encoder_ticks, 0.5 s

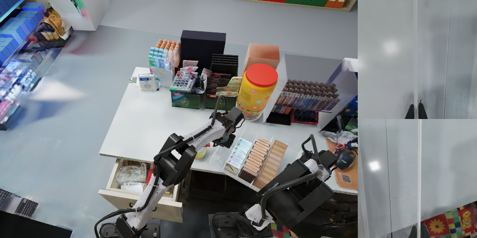R joints -60 87 43 -32 -6 -23, 156 -444 30, 21 -16 -96, -60 -80 1, 3. L joints -49 141 119 -54 -3 -12, 356 -194 25, 21 -16 -97, -60 -80 0, 3. Camera -95 12 889, 57 -2 -82, -7 -100 -3
1360,3042,2541,1683,1984,1788,3,1486,3651,3401,1436,2018,1908,3

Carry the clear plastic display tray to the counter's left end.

1363,2936,2710,1442,1982,1794,0,1491,3626,3598,1251,2021,1913,0
